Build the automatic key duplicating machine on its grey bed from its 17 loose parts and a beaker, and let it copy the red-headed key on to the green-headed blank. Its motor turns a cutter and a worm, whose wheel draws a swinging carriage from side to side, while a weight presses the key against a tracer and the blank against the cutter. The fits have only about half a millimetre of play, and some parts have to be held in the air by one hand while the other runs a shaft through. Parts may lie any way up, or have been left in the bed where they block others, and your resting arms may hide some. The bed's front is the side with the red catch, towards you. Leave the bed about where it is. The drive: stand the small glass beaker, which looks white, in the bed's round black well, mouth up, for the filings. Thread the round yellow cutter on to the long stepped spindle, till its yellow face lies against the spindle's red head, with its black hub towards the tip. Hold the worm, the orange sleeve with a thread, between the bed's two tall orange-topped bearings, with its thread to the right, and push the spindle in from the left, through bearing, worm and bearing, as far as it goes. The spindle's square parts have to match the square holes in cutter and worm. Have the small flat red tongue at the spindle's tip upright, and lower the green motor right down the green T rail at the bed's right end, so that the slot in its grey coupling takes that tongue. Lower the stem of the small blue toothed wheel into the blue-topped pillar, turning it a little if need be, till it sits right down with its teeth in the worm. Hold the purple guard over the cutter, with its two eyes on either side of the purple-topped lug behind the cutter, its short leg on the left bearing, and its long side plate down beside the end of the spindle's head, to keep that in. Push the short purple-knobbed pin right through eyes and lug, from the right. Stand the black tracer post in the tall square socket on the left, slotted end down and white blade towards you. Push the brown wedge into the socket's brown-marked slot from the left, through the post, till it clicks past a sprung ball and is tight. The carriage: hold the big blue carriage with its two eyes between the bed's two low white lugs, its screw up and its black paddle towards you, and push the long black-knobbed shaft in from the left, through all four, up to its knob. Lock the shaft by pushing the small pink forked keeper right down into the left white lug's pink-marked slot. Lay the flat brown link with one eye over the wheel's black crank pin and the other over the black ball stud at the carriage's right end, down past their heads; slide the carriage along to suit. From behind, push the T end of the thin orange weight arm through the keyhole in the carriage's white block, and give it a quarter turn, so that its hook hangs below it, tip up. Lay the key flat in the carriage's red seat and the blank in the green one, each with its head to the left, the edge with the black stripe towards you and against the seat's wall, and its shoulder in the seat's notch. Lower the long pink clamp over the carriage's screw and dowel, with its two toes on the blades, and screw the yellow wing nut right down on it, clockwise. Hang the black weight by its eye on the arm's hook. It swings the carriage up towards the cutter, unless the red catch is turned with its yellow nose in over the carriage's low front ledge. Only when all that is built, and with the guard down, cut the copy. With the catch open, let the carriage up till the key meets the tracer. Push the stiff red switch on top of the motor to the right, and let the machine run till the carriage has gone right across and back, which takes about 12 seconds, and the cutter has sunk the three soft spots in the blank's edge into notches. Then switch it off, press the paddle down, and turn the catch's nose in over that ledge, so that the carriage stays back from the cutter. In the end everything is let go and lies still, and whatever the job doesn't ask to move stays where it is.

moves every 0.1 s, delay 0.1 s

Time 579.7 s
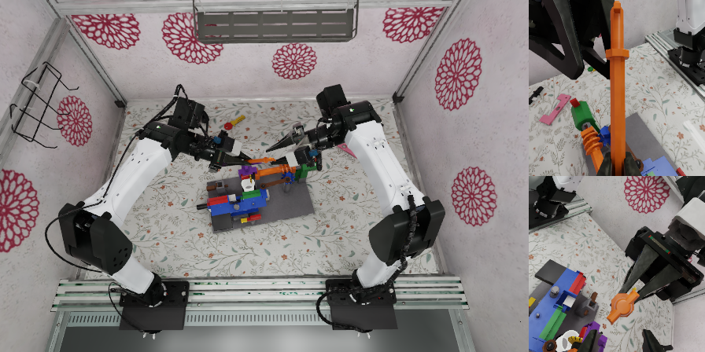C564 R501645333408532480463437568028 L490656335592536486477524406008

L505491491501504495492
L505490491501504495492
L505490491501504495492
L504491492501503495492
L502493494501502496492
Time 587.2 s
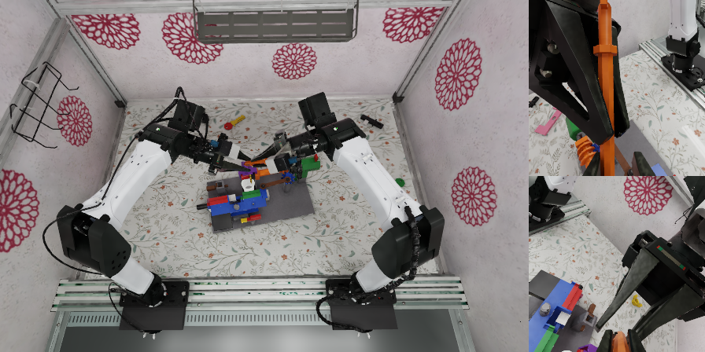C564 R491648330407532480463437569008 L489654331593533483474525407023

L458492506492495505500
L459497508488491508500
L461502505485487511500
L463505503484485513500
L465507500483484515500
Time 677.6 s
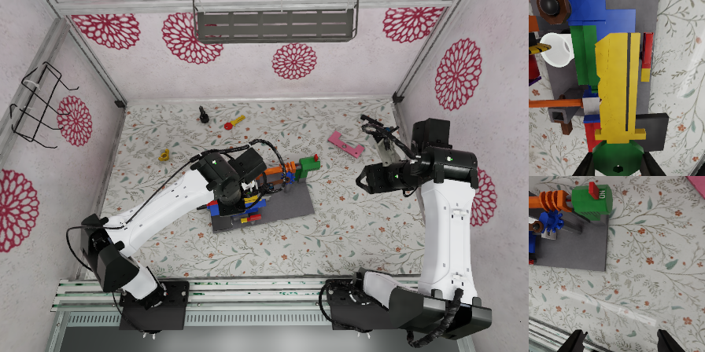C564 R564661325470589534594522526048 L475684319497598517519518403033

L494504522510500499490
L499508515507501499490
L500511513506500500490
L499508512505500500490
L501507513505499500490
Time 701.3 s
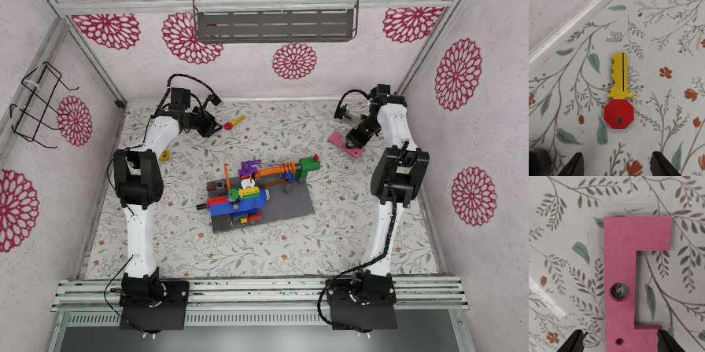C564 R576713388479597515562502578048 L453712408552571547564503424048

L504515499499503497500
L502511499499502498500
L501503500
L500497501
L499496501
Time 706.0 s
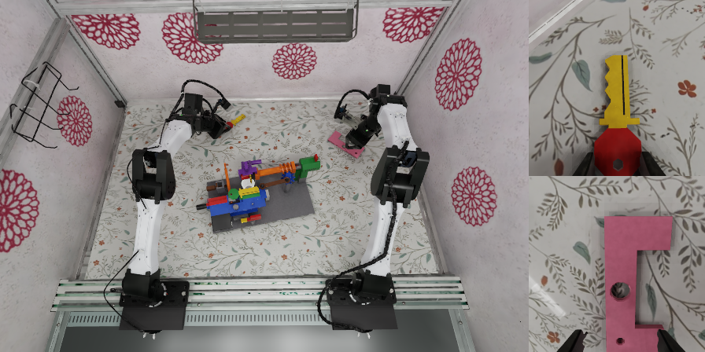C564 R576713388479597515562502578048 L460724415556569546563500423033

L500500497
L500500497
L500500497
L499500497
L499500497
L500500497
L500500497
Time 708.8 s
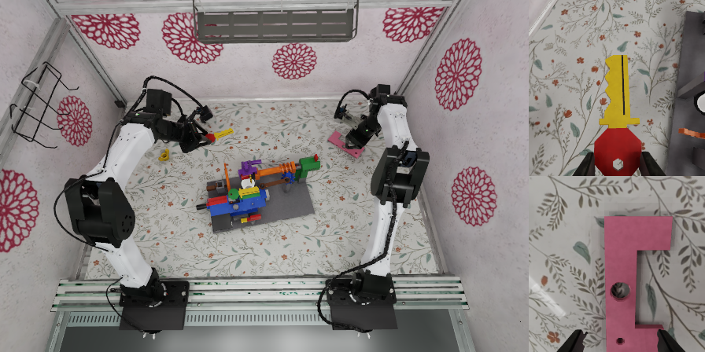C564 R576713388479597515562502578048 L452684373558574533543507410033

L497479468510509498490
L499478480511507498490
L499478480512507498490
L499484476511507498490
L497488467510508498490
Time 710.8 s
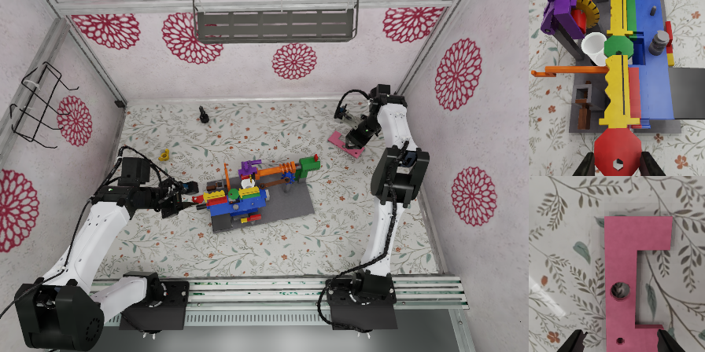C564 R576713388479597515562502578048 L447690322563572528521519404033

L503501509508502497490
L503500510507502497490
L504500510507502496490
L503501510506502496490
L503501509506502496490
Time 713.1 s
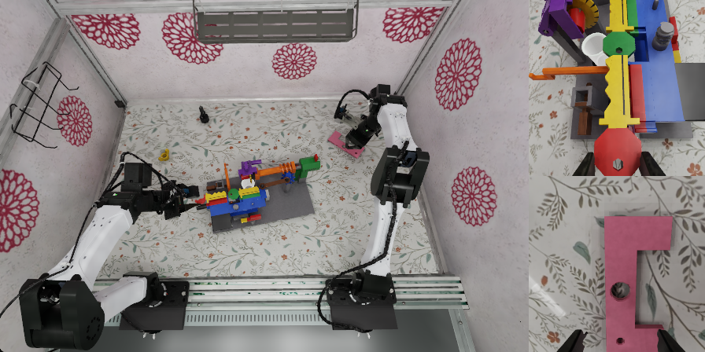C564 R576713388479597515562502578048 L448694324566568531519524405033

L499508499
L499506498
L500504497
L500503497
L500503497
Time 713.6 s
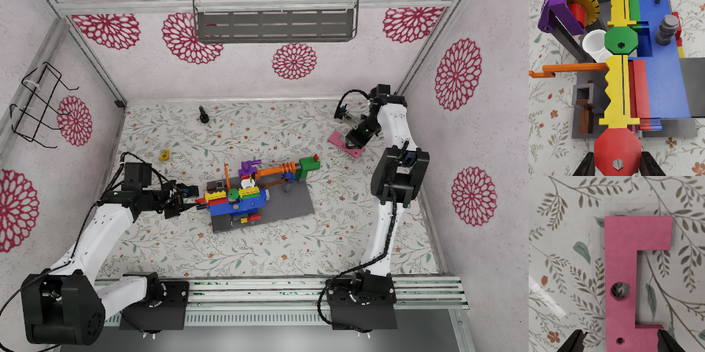C564 R576713388479597515562502578048 L447695324566568531519524405033

L500503497
L500503498
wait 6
L500501501
L500502501
L500503500
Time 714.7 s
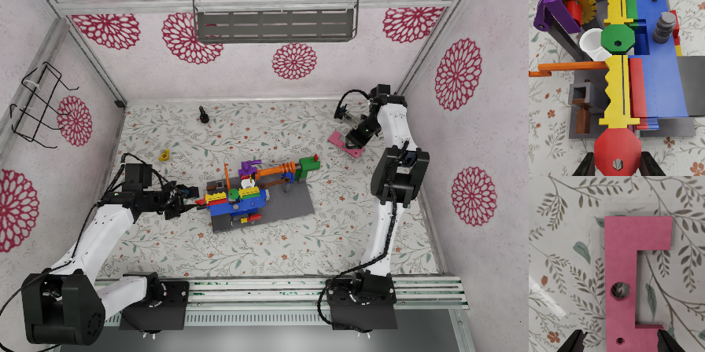C564 R576713388479597515562502578048 L447696324566568530519524405033

L500503500
hold
hold
hold
hold
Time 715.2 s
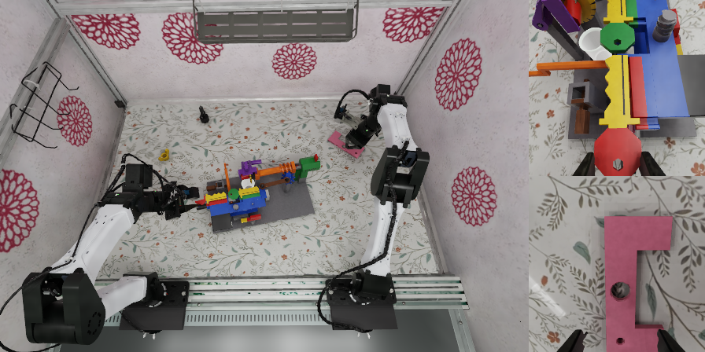C564 R576713388479597515562502578048 L447696324566568530519524405033

L500501500
L500502500
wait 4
L501500499
L502500498
L502501498
L501501497
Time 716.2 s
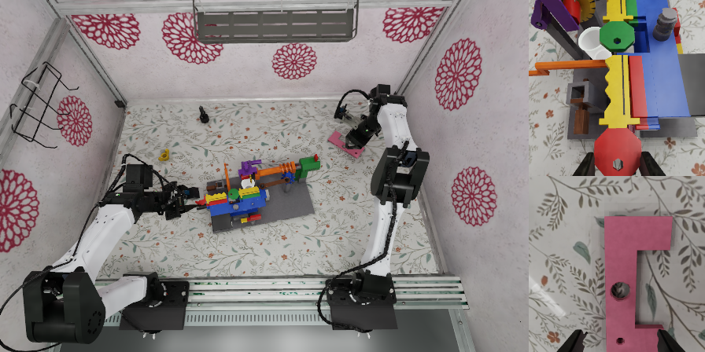C564 R576713388479597515562502578048 L447697324567568530519524405033

L500501497
L500501497
L500501497
L500501497
L500501497
L500501498
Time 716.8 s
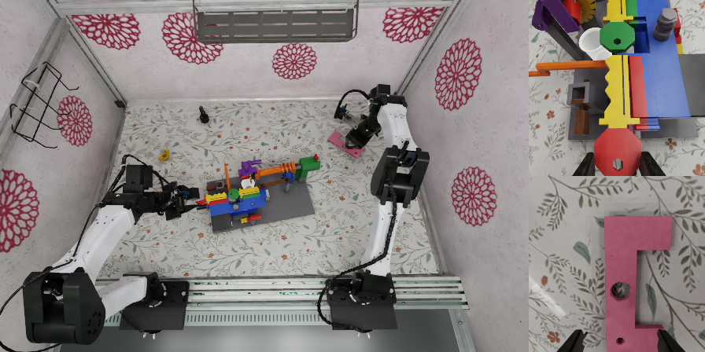C564 R576713388479597515562502578048 L447697324567568531519525405033

hold
hold
hold
hold
L500502499
hold
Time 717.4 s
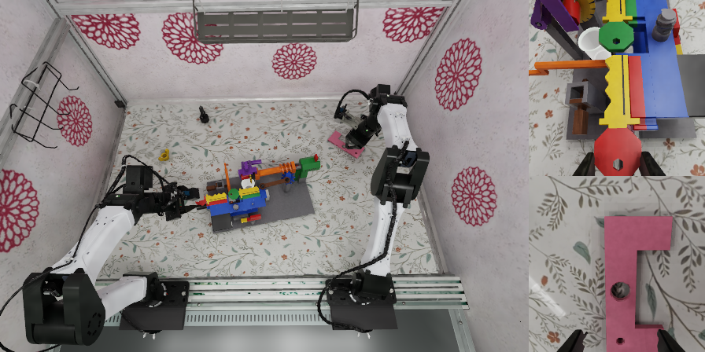C564 R576713388479597515562502578048 L447697324567568531519524405033

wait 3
L498502501
L497502501
L497502501
L497502501
L498502501
L498502501
L498502501
L498502501
L499502500
L499502500
L499502500
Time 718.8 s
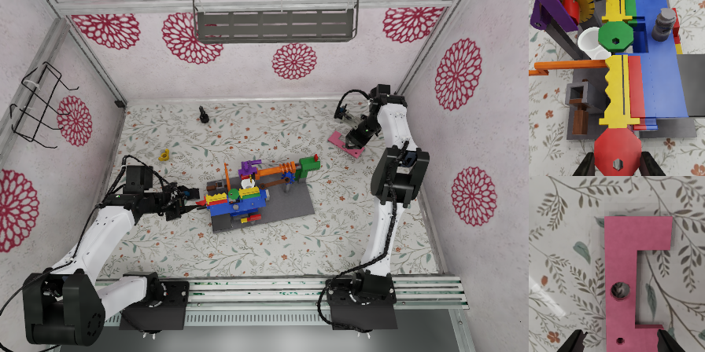C564 R576713388479597515562502578048 L447697324567568531519525405033

L499502500
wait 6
L500500500
L500500500500500500490
hold
hold
L500500500500500500514
L500500500500500500512
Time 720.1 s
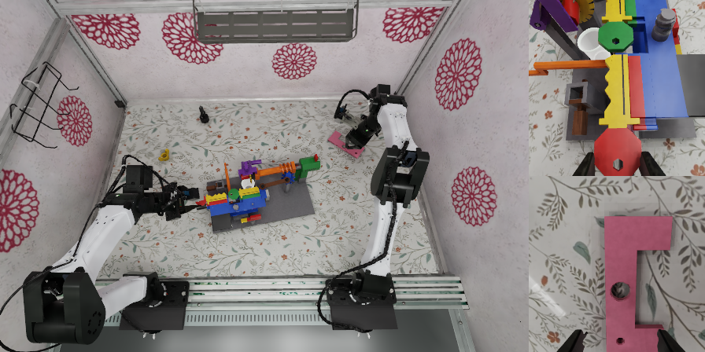C564 R576713388479597515562502578048 L447697324567568530519524405033

L500499500500500500511
L502494501
L503492502503500497500
L503492502503500497500
L496486499503500497500
L489480496502500497500
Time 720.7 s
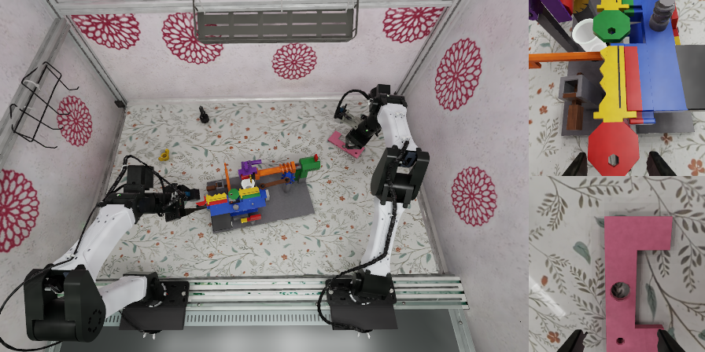C564 R576713388479597515562502578048 L447699323565570529518523404044

L491482495501501497500
L498485497501502497500
L504489497501503497500
L504491499501502497500
L504490500502502497500
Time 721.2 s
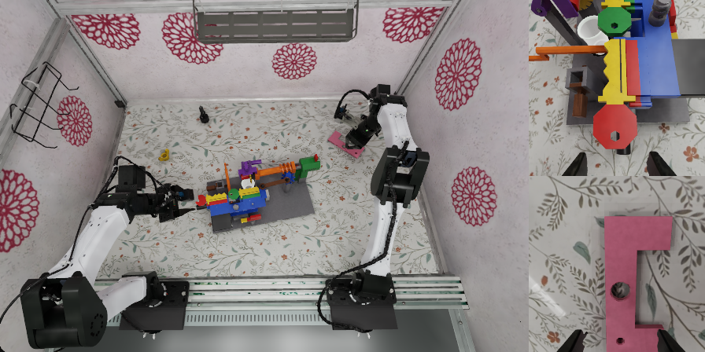C564 R576713388479597515562502578048 L443696322564570530520523405044

L504490501502502497500
L503491502502502497500
L502494502
L501497501
hold
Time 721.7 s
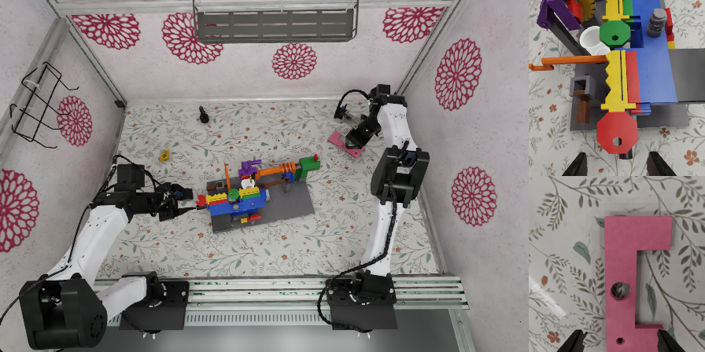C564 R576713388479597515562502578048 L444694322567568530518524405044

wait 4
R499508503
R497515505500500501500
R497516506
R496521505
R495526505
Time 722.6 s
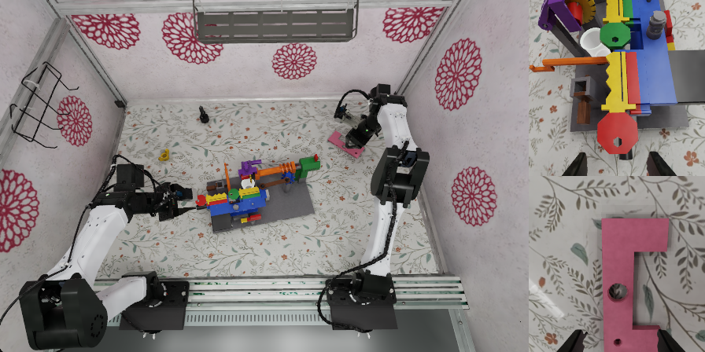C564 R577713389479596516562501578048 L444694322567568530518524405044

R495527503497500502500
R493530501496500502500
R493530500496500502500
R492527501497500502500
R492527500497500502500
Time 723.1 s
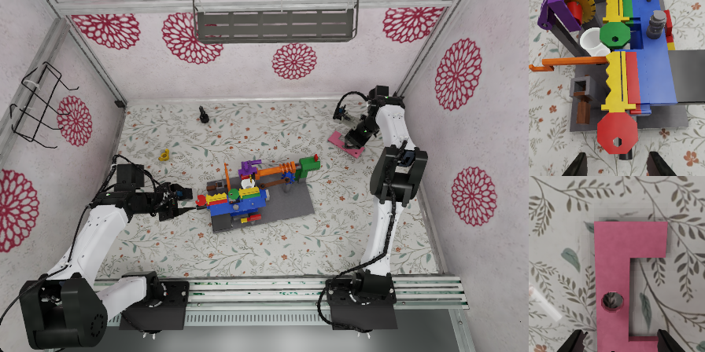C564 R576716390479596517562500578048 L444694322567568530518524405044

R492528499496500502500
R492530497495500502500
R493528497495501502500
R494525497496501502500
R494522497496501501500
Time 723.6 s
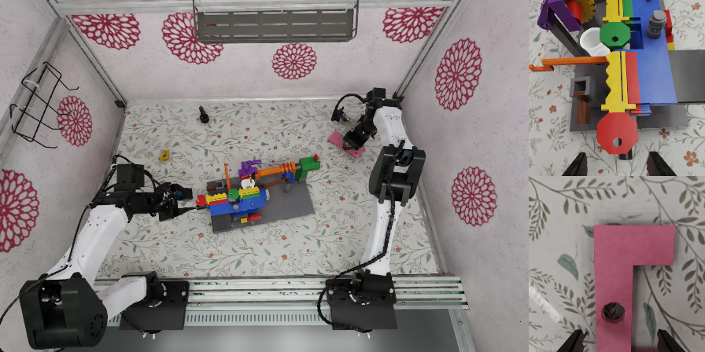C564 R575719390479596516562501578048 L444694322567568530518524405044

R494520498496500501500
R495518498497500501500
R495518498497500501500
R496516498497500501500
R497512498
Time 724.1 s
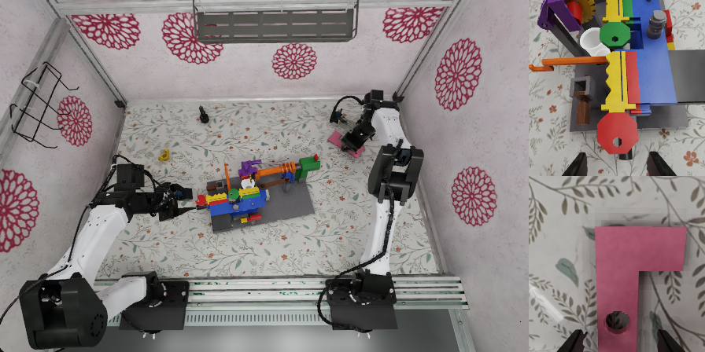C564 R575722390478596515562502578048 L444694322567568530518524405044

R499506499
hold
hold
R500499501500500501460
R500499501500500501460
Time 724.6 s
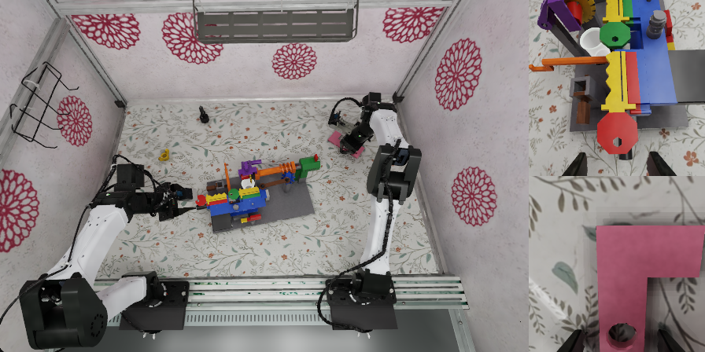C564 R574725390478597513562504578038 L444694322567568530518524405044

R500499500500500500472
R500499500500500500473
R500499500500500500473
R500499500500500500473
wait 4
R500490494497500500490 L490493495494495500500
R499480487494500501490 L480485490488491500500
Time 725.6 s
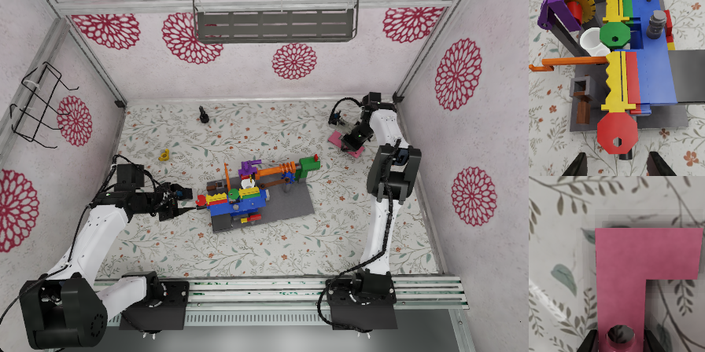C564 R574724390478597513562504578028 L444694322567568530519524405044

R494467490496499500490 L477480492485486501500
R490458495499498499490 L481480493484485501500
R488460499 L488488491484487501500
R478461498501496498490 L488491492484486501500
R471466496501495497490 L488493493484485501500
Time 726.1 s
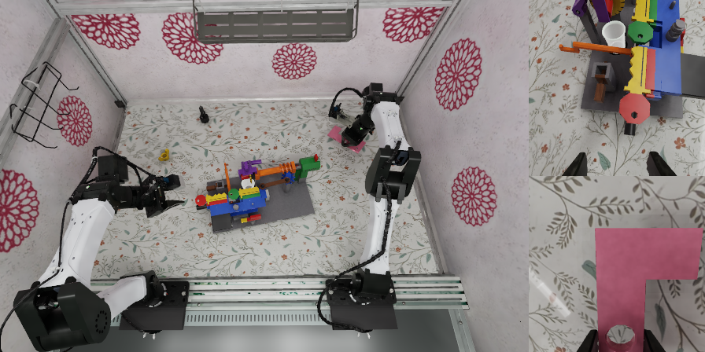C564 R571713390477597512561505579028 L437685323563571532533513407044

R466471493500494497490 L487492495484484501500
R464469492502494496490 L487492495485483501500
R466465494504494495490 L487492495485483501500
R468464493505494495490 L488493495485483501500
R469458492507494495490 L488492495485482501500
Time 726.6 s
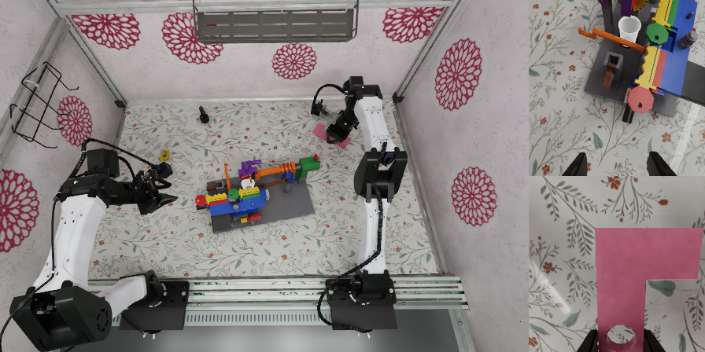C564 R555708387476597507553506585028 L432679324557575533550501413044

R469453492509494495490 L488493495485482501500
R469449492509494495490 L487493495485482501500
R469450489509494495490 L487493495486482501500
R469454488509494495490 L487493494486481501500
R470457485508494495490 L488493494487481502500
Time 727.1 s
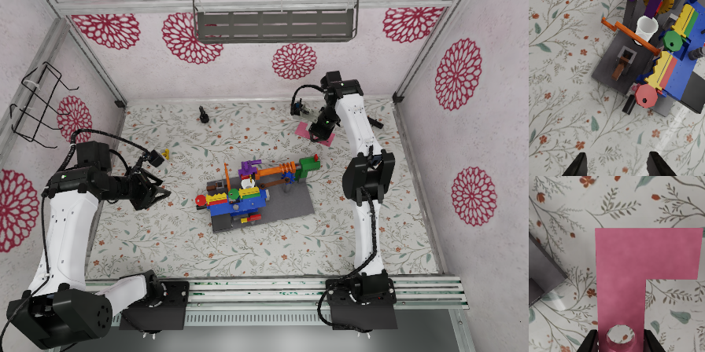C564 R539700384477597508543502590028 L429674324550579534566491425044

R470457484509494496490 L488493494487481501500
R471457483509494496490 L487492494487481501500
R471456484510494496490 L487493494487481501500
R472457481509494497490 L487493493488481501500
R472459481510494497490 L488493492488481501500
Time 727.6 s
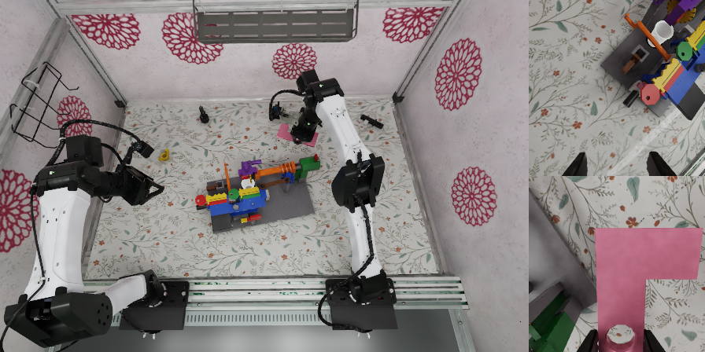C564 R523692377479597509532499595028 L425669324543583535580483442044

R473457481510494498490 L488493492489481502500
R473456479511494498490 L488493493490482502500
R474457477511494498490 L488493494491482502500
R474458477511494498490 L488493494491483501500
R475460476511494499490 L490495495492486501500
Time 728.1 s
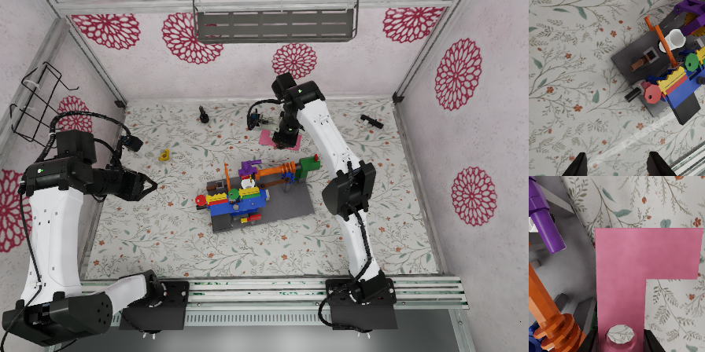C564 R508685368479597510521495598028 L422664323536586536590479461044

R476463475510494499490 L491496495494488502500
R477463475510494499490 L493498495495490502500
R478464473510494499490 L493498496496492502500
R479463472510494500490 L493497497497493502500
R479460472511494501490 L494497497497494502500
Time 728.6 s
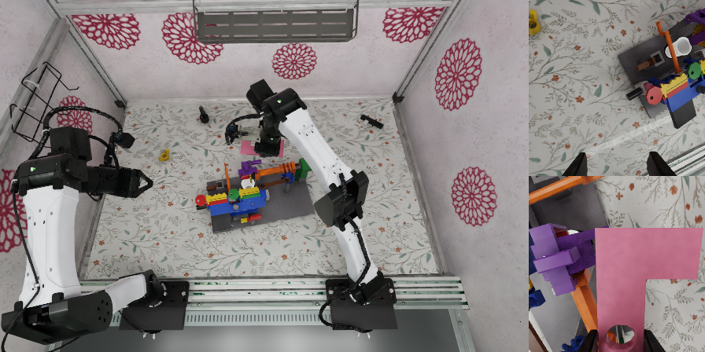C564 R495679356478597511509491599028 L420661323533587536593477473044

R480460471512494502490 L494499497497495502500
R480463470512494502490 L495501497497496502500
R480465470511494502490 L496503497497497502500
R478467473512494504490 L496503498498498502500
R478469474513495504490 L496502498498498503500
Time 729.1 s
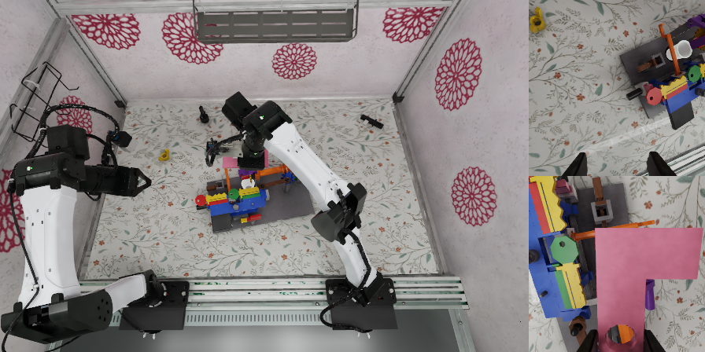C564 R483672342476596513497486599028 L419660323532588536594476476044

R479469474513495505490 L496502498498498503500
R486470485512497506490 L497502498499498502500
R484474486513497508490 L498501499
R481480485513496509490 L500501499
R476482481514495510490
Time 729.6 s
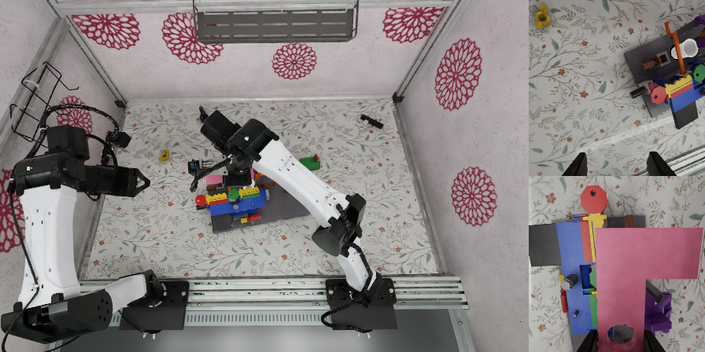C564 R475670330472595514487482597028 L418661323529589536595478478044

R479492482513495509490
R487502487511497508490
R498512494509500506490
R499503503510502507490
R501502505510502507490
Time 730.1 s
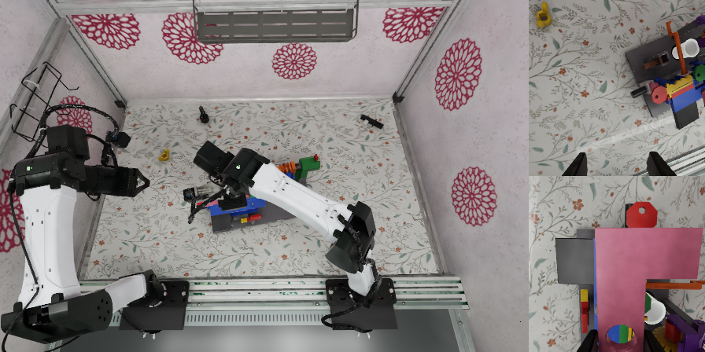C564 R471680319472595513479481596028 L418661323529589536595478479044

R503499505509502507490
R506500502508502506490
R505498502508502505490
R502494504508501506490
R501492505508501505490
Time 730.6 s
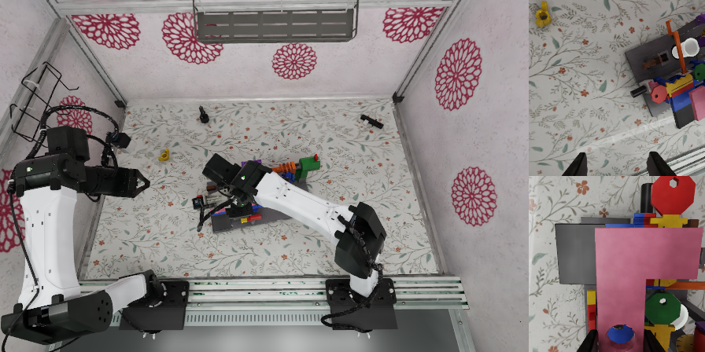C564 R475689317473596512479482596028 L418661322529589536595478479044

R501490505508501505490
R502490505508501505490
R503490504508501504490
R502489505507501504490
R502489505507501504490
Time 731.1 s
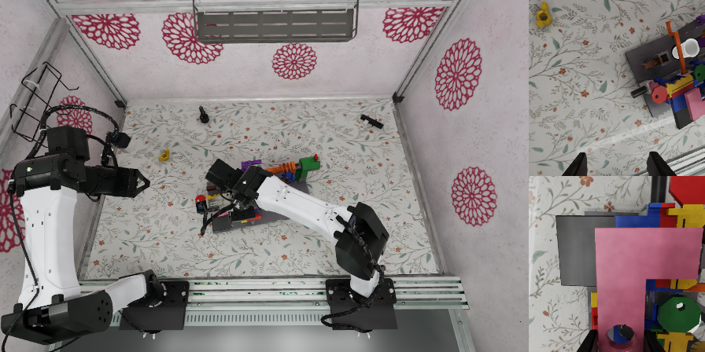C564 R476693316474596512479482596028 L418661322529589536595478479044

R502490505507501504490
R503490505507501504490
R502488505507501504490
R502488505507501503490
R502488505506501503490
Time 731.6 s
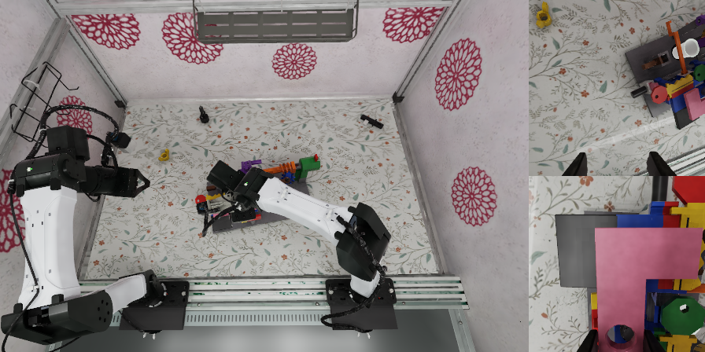C564 R476694316473596512479482596028 L418661323529589536595478479044

R502488505506501503490
R502488505506501503490
R502488505506501502490
R500489505505501502490
R498493503503501502490
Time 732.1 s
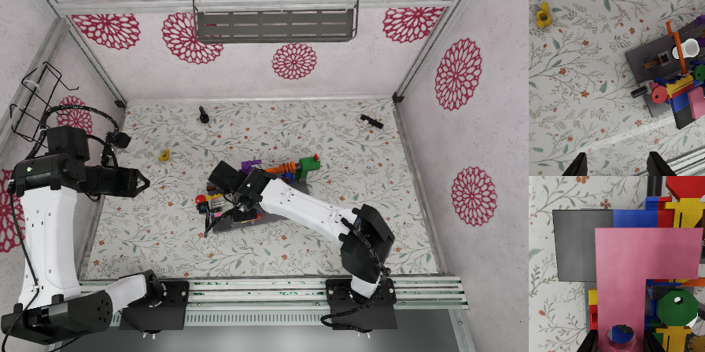C564 R477692316472595516480478596028 L418661323529589536595478479044

R498497501
R499500500
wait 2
R500504501
R500507502
R500509503
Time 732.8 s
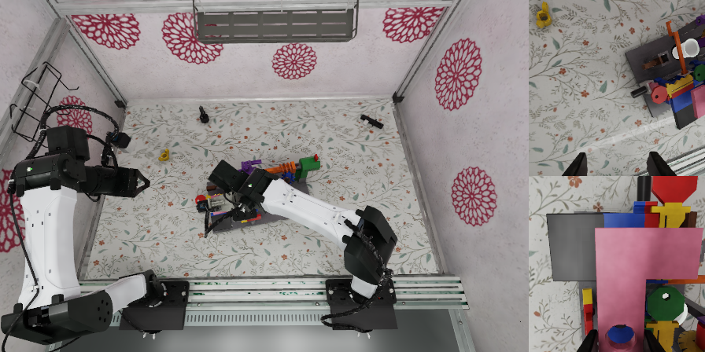C564 R476691317471594518481476595028 L418661323529589536595478479044

R501509503
R500507503
R500506502
R500504501
R500505501
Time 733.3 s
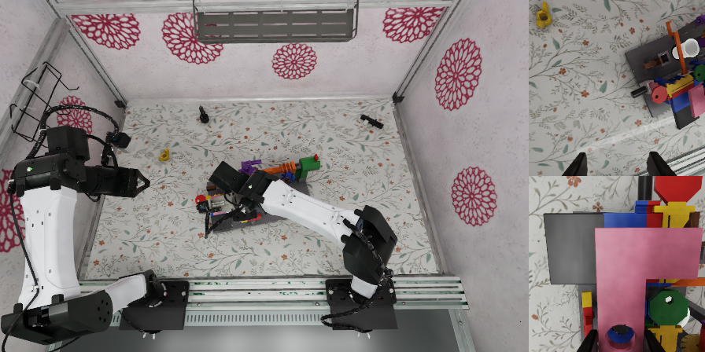C564 R476692317471594518481475595028 L418661323529589536595478479044

R501505501
R501505501
R501504500
R500504500
R500504500
R500503500
R500503500
R500503500
R500503500
R500503500
R500503500
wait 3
